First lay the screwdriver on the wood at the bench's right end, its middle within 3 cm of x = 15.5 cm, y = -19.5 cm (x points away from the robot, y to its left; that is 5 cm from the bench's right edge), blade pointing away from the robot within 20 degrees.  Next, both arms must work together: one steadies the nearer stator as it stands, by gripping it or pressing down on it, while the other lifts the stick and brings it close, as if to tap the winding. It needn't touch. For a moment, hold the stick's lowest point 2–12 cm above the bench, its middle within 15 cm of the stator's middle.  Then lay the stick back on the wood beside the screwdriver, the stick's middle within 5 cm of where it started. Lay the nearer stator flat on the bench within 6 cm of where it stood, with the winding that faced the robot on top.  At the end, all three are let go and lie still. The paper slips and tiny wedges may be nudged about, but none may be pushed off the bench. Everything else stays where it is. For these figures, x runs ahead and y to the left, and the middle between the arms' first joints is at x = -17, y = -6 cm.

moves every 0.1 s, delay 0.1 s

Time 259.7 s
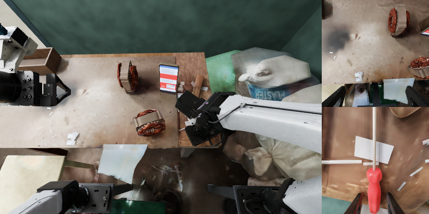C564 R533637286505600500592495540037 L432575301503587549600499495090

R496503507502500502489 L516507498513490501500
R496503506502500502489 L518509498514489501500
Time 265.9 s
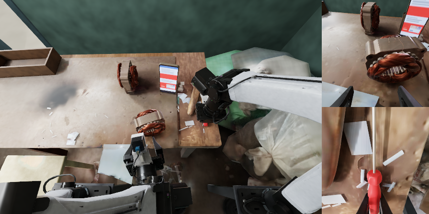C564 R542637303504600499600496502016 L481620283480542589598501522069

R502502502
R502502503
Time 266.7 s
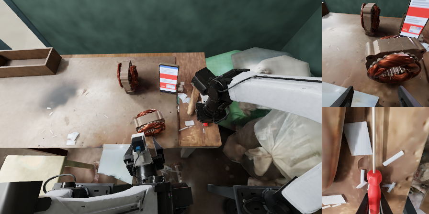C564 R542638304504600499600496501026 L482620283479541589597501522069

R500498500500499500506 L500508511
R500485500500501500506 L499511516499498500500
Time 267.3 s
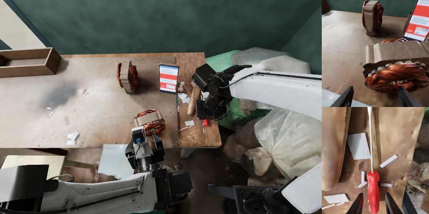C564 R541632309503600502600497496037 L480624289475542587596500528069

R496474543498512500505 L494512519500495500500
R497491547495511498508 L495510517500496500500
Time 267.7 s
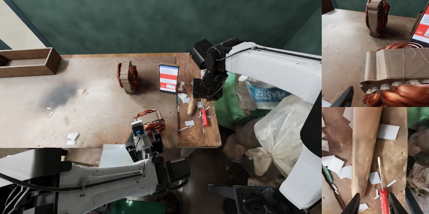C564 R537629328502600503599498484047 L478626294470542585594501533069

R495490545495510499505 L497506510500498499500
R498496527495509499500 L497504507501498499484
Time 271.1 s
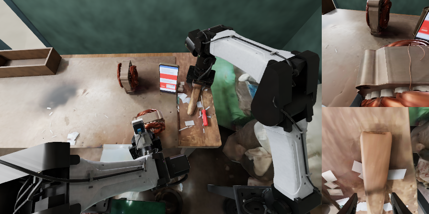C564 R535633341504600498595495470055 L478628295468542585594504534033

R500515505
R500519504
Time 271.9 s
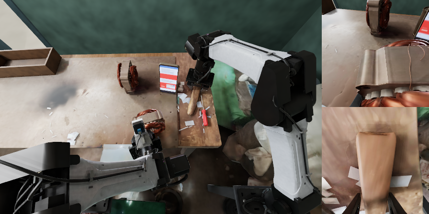C564 R535637341504600498595496469032 L478628295468542585594504534033

R500506503501500500468
R500506503501500500468
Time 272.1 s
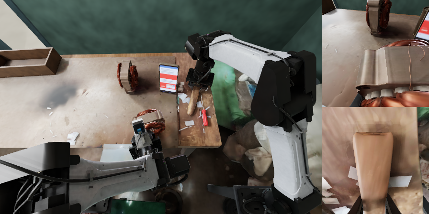C564 R535637342504600498595496469032 L478628295468542585594504534033

R500506503501500500468
R499492503
R498478502
R494465495
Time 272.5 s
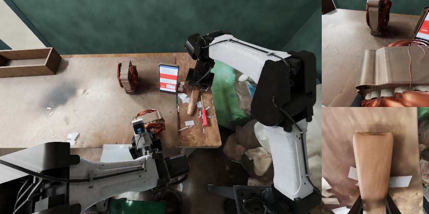C564 R535636342504600498595496469032 L478628295468542585594504534033

R490455487
R483461469500501500490
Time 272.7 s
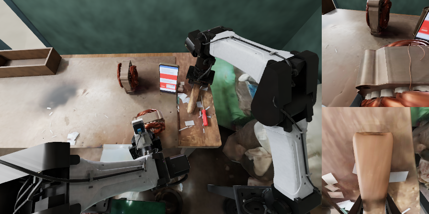C564 R535632341504600498595496468032 L478628295468542585594504534033

R473465457
R467472448
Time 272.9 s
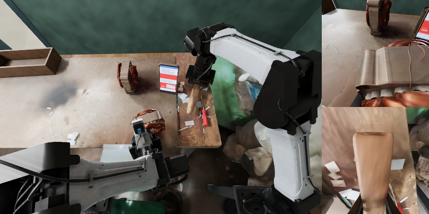C564 R532627335504600497595495469032 L478628295468542585594504534033

R465480448502502500490
R469487457502503501490
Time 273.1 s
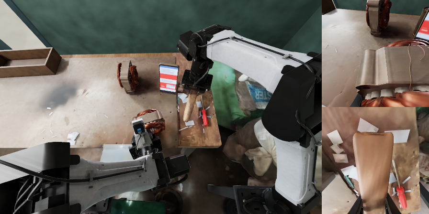C564 R526624325505600496595494470032 L478628295468542585594504534033

R473489465503504501490
R478489475504504502490
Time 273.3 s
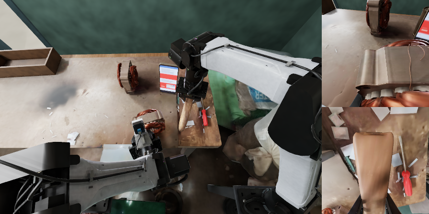C564 R522623317506600496595493470032 L478628295468542585594504534033

R482489480504504502490
R486489486504503502490
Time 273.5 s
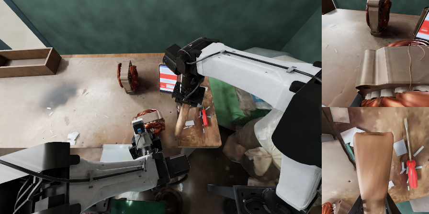C564 R519623313506600496595493469032 L478628295468542585594504534033

R489490490503503502490
R493491495503502502490
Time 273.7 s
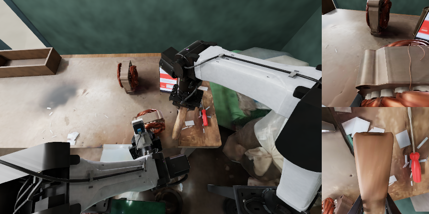C564 R517622311506600497594494468032 L478628295468542585594504534033

R496492499503501502490
R497492500
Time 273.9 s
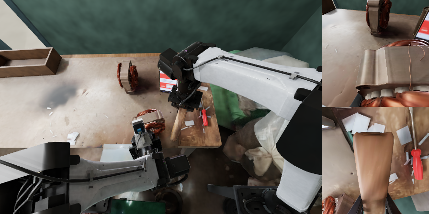C564 R517623310505600497594494467032 L478628295468542585594504534033

R497492501
R497492501
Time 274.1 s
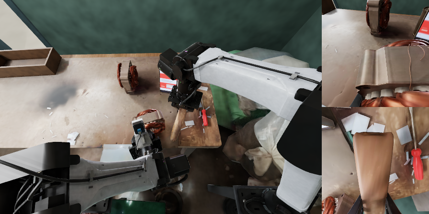C564 R517623310505600497594494466032 L478628295468542585594504534033

R497492500
R497492500
R497492500
R497491500
R497491500
R497491500
R497491500
R497491500
R498492500
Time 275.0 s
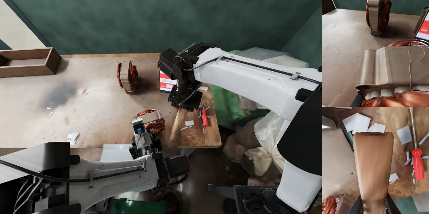C564 R517622310504600498594495466032 L478628295468542585594504534033

R499496500
R500499500
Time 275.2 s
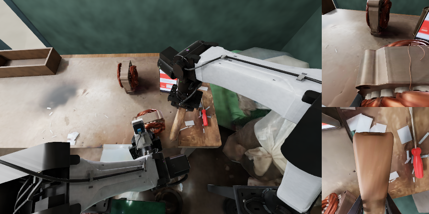C564 R516620310503600499594497467032 L478628295468542585594504534033

hold
hold
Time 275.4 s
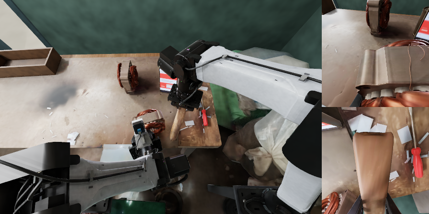C564 R516620310503600499594497467032 L478628295468542585594504534033

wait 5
R510501510500501499490
R520501519
R532502535500502499490
R543502549500503499490
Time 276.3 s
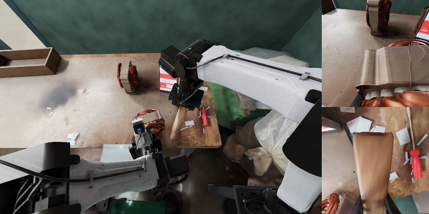C564 R521619316503600500593497464032 L478628295468542585594504534032

R540504560
R534511562498500498490
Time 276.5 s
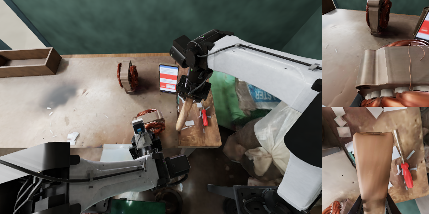C564 R526618324502600502592499460032 L478628295468542585594504534032

R526520556496499497490
R522525550495499497490
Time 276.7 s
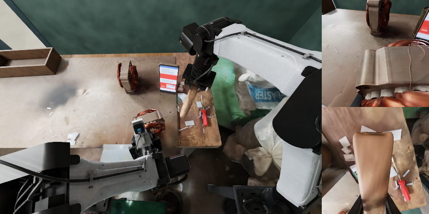C564 R530620336501600503591500459032 L478628295468542585594504534032

R519533531495499497490
R515539516495499497490
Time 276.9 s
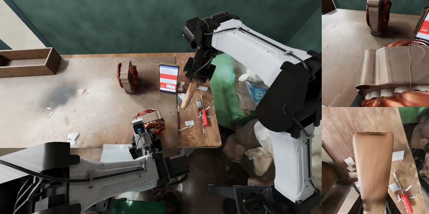C564 R532623344501600503591500458032 L478628295468542585594504534032

R511539502495499497490
R506540502497499498490
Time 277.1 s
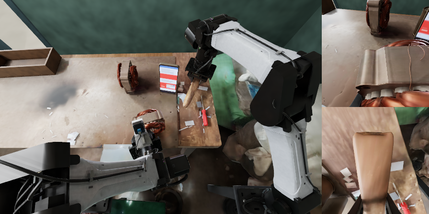C564 R533627344502600501590498457032 L478628295468542585594504534032

R504537502497498499490
R504533504
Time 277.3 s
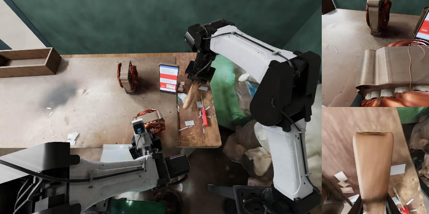C564 R534631343503600500591497458032 L478628295468542585594504534032

R503528505
R504525503
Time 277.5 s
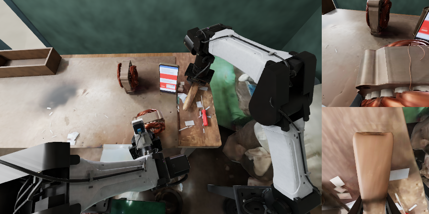C564 R533633344503600500591498458032 L478628295468542585594504534032

R505522501
R505519501
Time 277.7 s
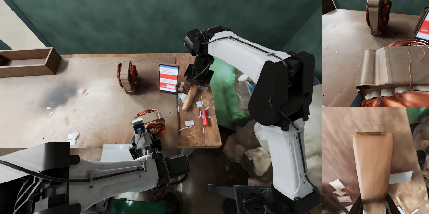C564 R533634344503600501591498458032 L478628295468542585594504534032

R505517501
R505516501
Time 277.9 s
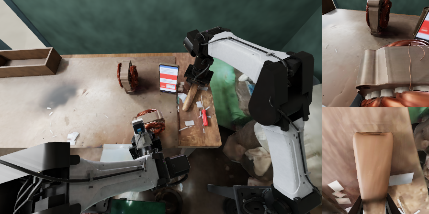C564 R533635344502600501591498458032 L478628295468542585594504534032

R505516500497499499490
R505516500497500499490
R505516500497500499490
R505516500497499498490
R505516500497499498490
R506516499497500498490
R505516499497500498490
R505516499497499498490
R506516499497499498490
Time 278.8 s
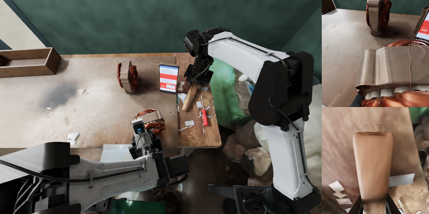C564 R533635345502600501591498458032 L478628295468542585594504534032

R506516500497500498490
R506516499497500498490
R505516499497499498490
R505516499497499498490
R506515499497500498490
R506515499497500498490
R506516499497500498490
R506515499497499498490
R506515499497499498490
R505515500497500498490
R505515500497500498490
R505515500497499498490
R506519500497499498490
R506523500497500498490
R505525500497499498490
R506527499497499498490
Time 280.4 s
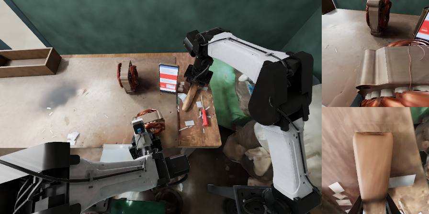C564 R533636345502600501591499458032 L478628295468542585594504534032

R506523499497500498530
R506521499497499498530
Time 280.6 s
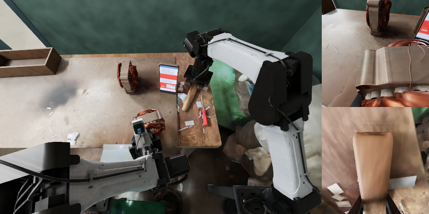C564 R533636345502600501591499458035 L478628295468542585594504534032

R506517499497499498526 L500497502496500498490
R506511500497500498500 L499493504491500496490
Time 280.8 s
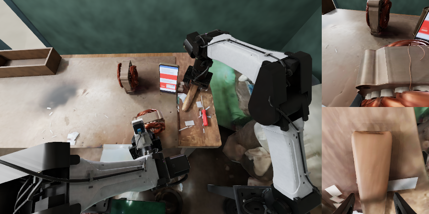C564 R533637345502600501591499458061 L478628295468542585594504534032

R506506500497500498500 L499488508484500493490
R506502500497499498500 L498483510479500491490
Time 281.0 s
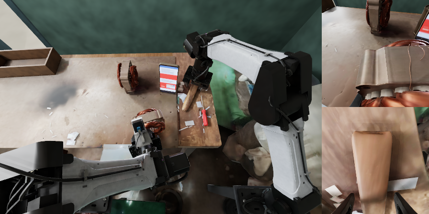C564 R533637345502600501591498458061 L477628296468550581594504535032

R505495500497499498500 L499480510477501491490
R505492500497499498500 L502476511478502491490
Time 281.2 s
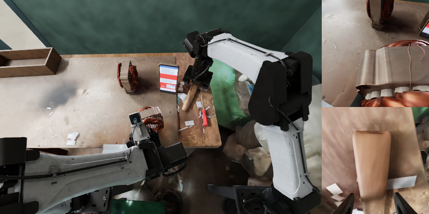C564 R533635345502600501591499458061 L476627297470563572593504536032

R506483499497500498500 L505472511480503490490
R507476497496500498500 L508469511481503490490
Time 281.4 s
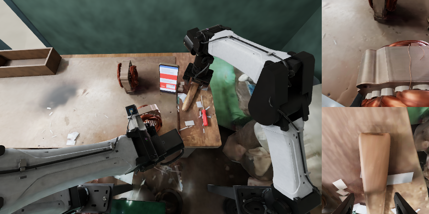C564 R533631345502600502591499458061 L475626298471574561593506537032

R517473492496499498500 L510467510483504489490
R527473487496499498500 L512466511485504489490
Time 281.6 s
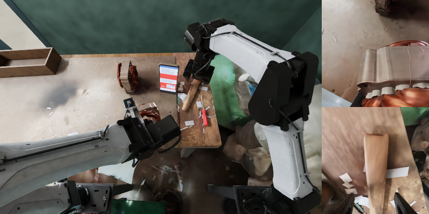C564 R533626346501600503591500458061 L474625297472583549593510536031

R531479484495499497500 L513466511491504488490
R537476484497500498500 L515466511493504488490
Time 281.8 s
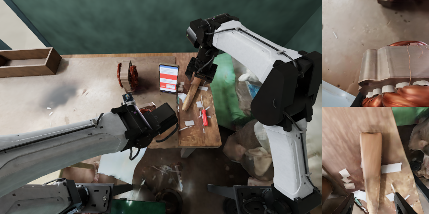C564 R537623343503600500591497458061 L473624297474589538593512536031

R539476484 L518465514495503487490
R542478481 L520464516495502486490
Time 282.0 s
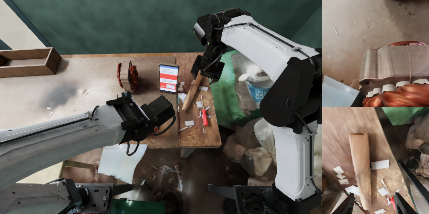C564 R544618340503600499590497457061 L472623295476593526593514534030

R531484489 L521466519501502486490
R530485490 L524466521500501485490
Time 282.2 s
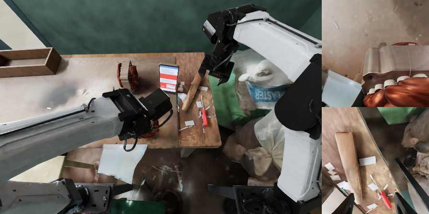C564 R548615339503600499590497456061 L472623294477595520593516534029

R532486488499497499500 L527466521497501483490
R528490488498497499500 L527466523499501483490
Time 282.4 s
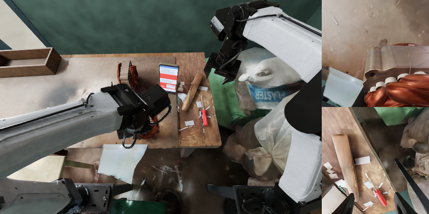C564 R551614337503600499590497457061 L472622293478597512593517534029

R528488491 L528467522498501482490
R525488491 L528469517494502481490
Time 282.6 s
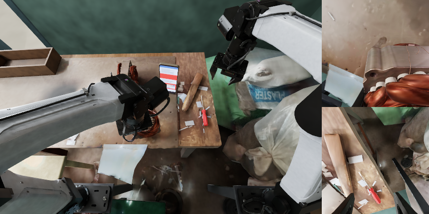C564 R556611336503600500590497457061 L473621295482598507592515535029

R521492490498497499500 L528473514489502480490
R518493492498498499500 L527477510486502479490
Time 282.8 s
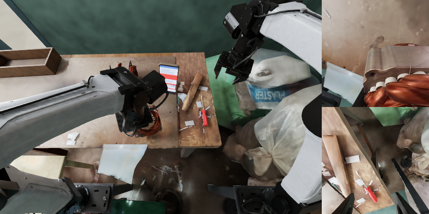C564 R558609335503600500590497457061 L474621296485599498592514536029

R513497494 L526485507487503480490
R509500495 L525491504488504480490
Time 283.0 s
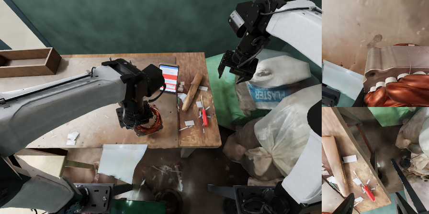C564 R560608335503600500590498457061 L475622297489599489592514537029

R507501496 L524494503492504482490
R506500497 L525495503495504482490
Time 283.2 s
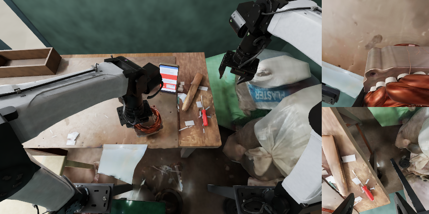C564 R560609334503600500591497458061 L475624297492598483592514537028

R506500497 L525494502498504484490
R506500497 L524498503500504486490
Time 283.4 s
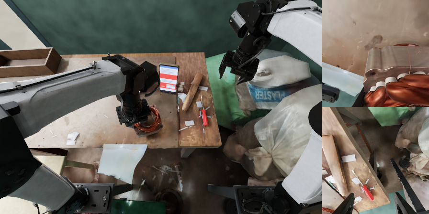C564 R560609334503600500591497458061 L474624297494598481592513537028

R506500497 L524502504500504486490
R506500497 L524504504501504487490
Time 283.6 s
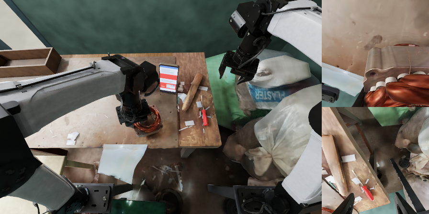C564 R560609334503600500591497458061 L474624297494598481592512537028

R506500497 L523504503500504487490
R506500497 L522507503501504488490
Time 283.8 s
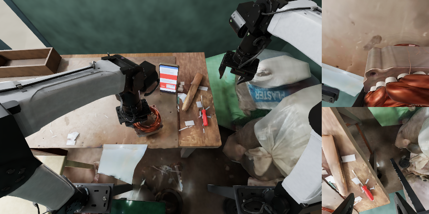C564 R560609334503600500591497458061 L474625297495598481592512537028

R506500497 L522510503501504488490
R506500498 L522512503501504488490
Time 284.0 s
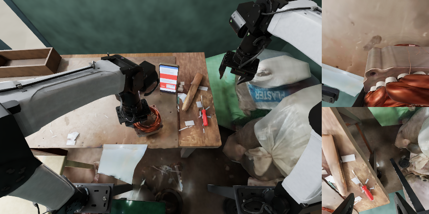C564 R561609334503600499591497458061 L474625298496598481592511537028

R505500498 L522514504501504489490
R503500499 L523513503501504489490
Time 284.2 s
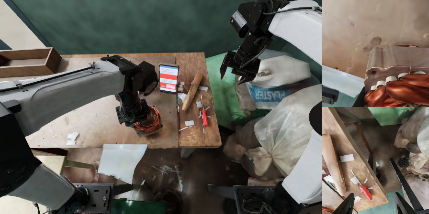C564 R561609334503600499591497458061 L474626298496598481592511537028

L523512502501504490490
L523511502501504490490
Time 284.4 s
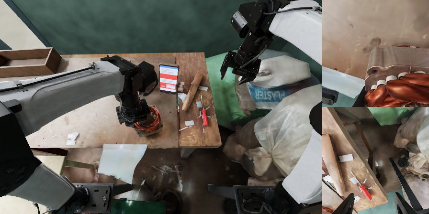C564 R561609334503600498591496458061 L474626298496598481592511537028

L522511502501504490490
L523511502501505490490
L523511502501505490490
L522511502501504490490
L522511502501504490490
L523511502501504490490
L521510501500504490530
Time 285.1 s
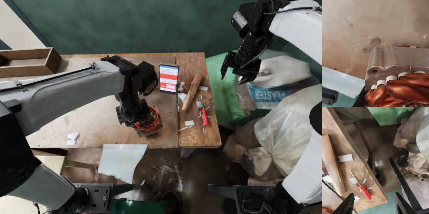C564 R562609334504600498591496459061 L474626298496598481592511537028

L519508501500504491530
L513504499499503493525
